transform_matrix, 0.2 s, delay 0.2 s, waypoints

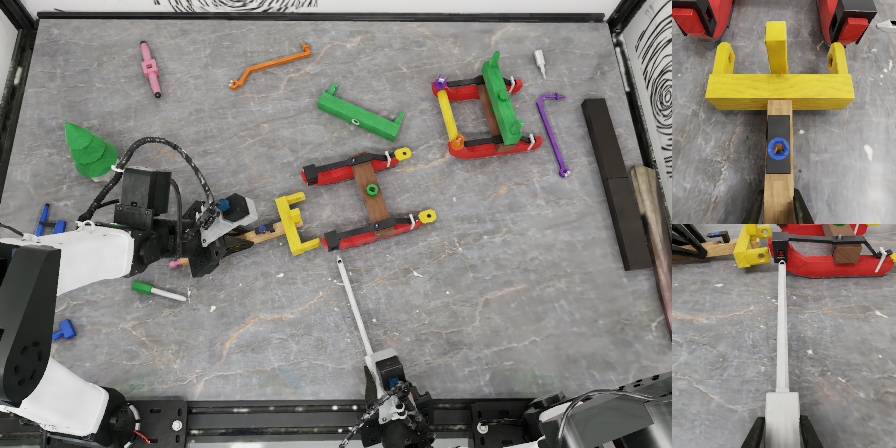R 77 -67 41, 83 26 -49, 29 -96 -1, 20. L 287 135 21, 21 -74 -63, -95 -30 3, 15. Camera -7 5 853, 36 -2 -93, -1 -100 2
right matrix: 0.477 0.290 0.830 0.077 0.133 -0.957 0.258 -0.067 0.869 -0.013 -0.495 0.041; gripper: 0.020
left matrix: 0.215 -0.953 0.213 0.287 -0.596 -0.301 -0.745 0.135 0.774 0.033 -0.632 0.021; gripper: 0.015

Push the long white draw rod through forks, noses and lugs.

right matrix: 0.481 0.284 0.830 0.077 0.129 -0.959 0.253 -0.066 0.867 -0.015 -0.497 0.041; gripper: 0.008
left matrix: 0.178 -0.954 0.240 0.296 -0.581 -0.298 -0.757 0.134 0.794 -0.005 -0.608 0.028; gripper: 0.000
